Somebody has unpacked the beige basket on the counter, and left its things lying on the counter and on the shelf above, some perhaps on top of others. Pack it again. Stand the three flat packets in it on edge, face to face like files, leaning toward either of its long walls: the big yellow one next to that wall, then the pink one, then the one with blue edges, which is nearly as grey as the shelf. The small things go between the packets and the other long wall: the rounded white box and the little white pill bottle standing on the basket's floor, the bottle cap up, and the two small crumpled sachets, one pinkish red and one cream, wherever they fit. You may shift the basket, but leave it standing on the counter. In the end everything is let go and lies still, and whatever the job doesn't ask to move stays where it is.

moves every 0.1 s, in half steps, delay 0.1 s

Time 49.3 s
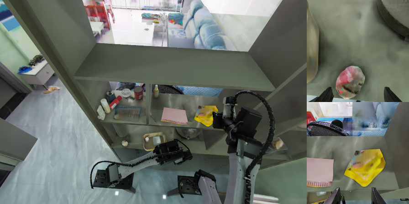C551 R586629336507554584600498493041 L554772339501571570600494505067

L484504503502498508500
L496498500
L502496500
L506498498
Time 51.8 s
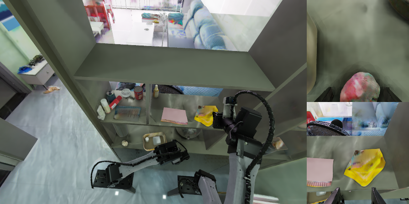C551 R586629336507554584600497493041 L551780342499569572600500502067

L504506502
L502504500
L500504498
L498504498
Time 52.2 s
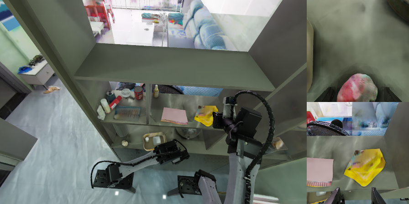C551 R586629336507554584600497493041 L552780342500570571600498501067

L498504498
L498504498
L498504498
L498504496
L498504498
L498504498500500500460
L498504498500500500460
L498504496500500500470
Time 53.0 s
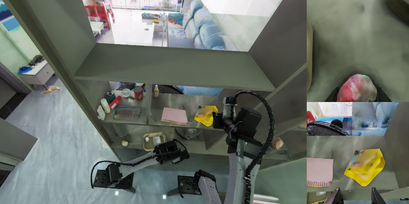C551 R586629336507554584600497493041 L552780342501570571600498501044

L498504496500500500480
L498504496500500500480
L498504496500500500480
L498504496
L496504496
L496504496
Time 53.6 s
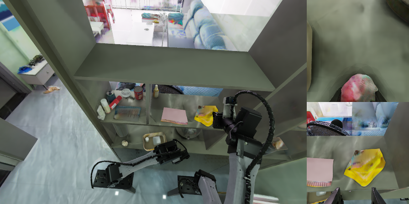C551 R586629336507554584600497493041 L552780343501570571600498501039

L496504496
L496504496
L496504496
L496504496
L496504496
L510462497500500498490
L526420498502500496490
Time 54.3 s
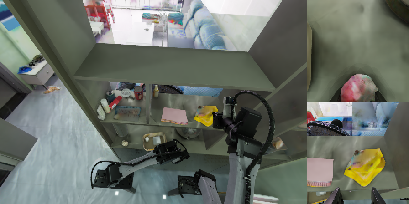C551 R586629336507554584600497493041 L552780343501570571600498501039

L530382494
L542346497504498494490
L557358507507498488490
L547354509507498490490
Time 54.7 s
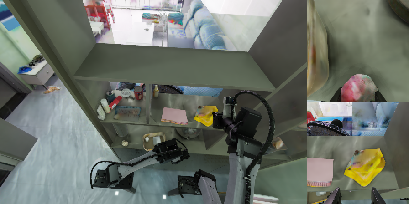C551 R586629336507554584600497493041 L550772340499572569600500501039

L518362507506496496490
L475382514500492500490
L458396529500488496490
L450414537500488494490
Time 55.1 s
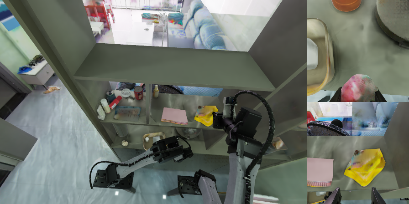C551 R586629336507554584600497493041 L550758339500573569600499501039

L437432546498486492490
L437442546495488490490
L445446544495490488490
L450450539495494486490
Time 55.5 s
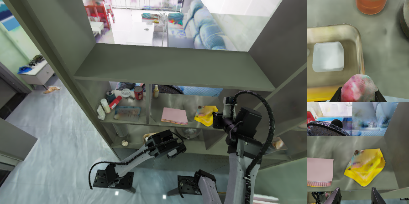C551 R586629336507554584600497493041 L535755342493577564600501510039

L454454535497496486490
L450460531495498486490
L450462529495498488490
L450462529495498488490
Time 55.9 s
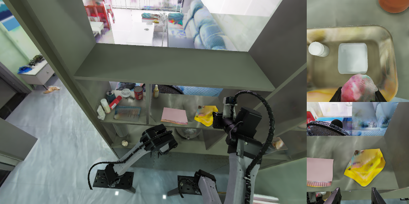C551 R586629336507554584600497493041 L522755344491581558599501514039

L452462531497500488490
L452470529499500488490
L456478527499500490490
L466482526501502492490
